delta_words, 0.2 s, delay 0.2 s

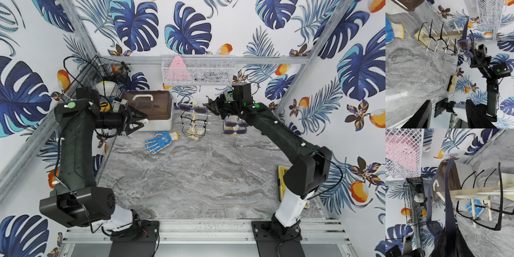R 78 491 533, -71 44 55, 40 90 -19, 12. L -197 438 390, 74 51 44, 49 -86 17, 47. Camera 794, 0 78 62, 100 0 0

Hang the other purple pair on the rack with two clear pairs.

R down 26 away 11 tipnear 4 close 12 L right 0 close 1
